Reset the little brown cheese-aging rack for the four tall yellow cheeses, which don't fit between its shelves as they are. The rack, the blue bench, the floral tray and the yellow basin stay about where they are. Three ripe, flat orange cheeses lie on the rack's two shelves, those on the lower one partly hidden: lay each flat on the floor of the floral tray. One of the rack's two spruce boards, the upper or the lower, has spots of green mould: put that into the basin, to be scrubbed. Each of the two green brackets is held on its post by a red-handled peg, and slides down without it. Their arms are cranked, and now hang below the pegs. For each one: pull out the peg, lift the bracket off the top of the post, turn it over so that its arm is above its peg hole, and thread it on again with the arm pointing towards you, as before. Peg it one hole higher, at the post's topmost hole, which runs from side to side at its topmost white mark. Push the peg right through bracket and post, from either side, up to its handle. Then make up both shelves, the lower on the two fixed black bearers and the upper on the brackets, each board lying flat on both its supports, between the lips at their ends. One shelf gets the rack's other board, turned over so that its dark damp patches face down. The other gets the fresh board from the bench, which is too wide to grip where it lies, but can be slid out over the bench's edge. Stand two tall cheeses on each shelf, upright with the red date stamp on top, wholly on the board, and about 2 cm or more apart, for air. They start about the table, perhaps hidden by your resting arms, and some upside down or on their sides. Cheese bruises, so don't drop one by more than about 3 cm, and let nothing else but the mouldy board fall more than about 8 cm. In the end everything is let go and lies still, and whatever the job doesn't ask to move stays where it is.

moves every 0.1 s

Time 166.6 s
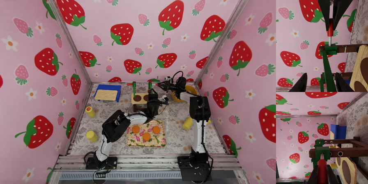C551 R544674414404502527501600497016 L529670391501506600498600494052

R500493497
R500493497
R500500500500500500490 L500500500
R500500500
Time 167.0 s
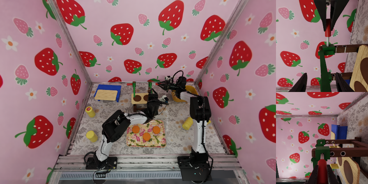C551 R544673414404502528501600498016 L529670391501506600498600494052

hold
R500502500
R500502500
R500502500
R500503501500499500490
R500503501500498501490
R499503502501497501490
R499504502501496501490
R500505502500497501490
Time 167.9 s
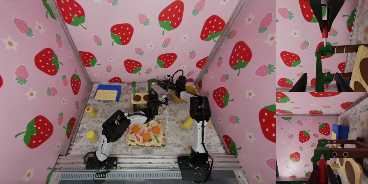C551 R543671414404501527501600500016 L529671391501506600498600494052

R500500500500500500490
R500500500
hold
hold
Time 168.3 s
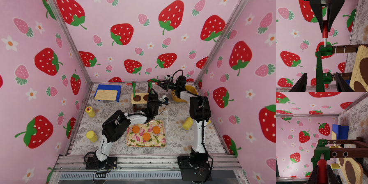C551 R543671414404501527501600499016 L529671391501506600498600494052

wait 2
R500499500501498500490
R500499501502497500490
R500499501502496500490
R501500502502495500490
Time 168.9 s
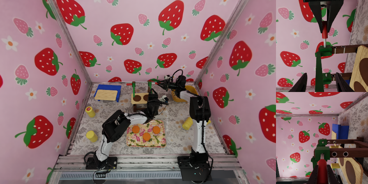C551 R542670414403502526501600498016 L529671391501506600498600494052

R502503502502496500490
R500500500500500500490
R500500500500500500490
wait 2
R502501501499501499490
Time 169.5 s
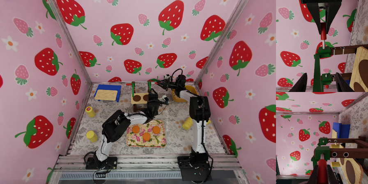C551 R542670414403502524502600499016 L529671391501506600498600494052

R504500501
R503503501
R503503500
R503502500
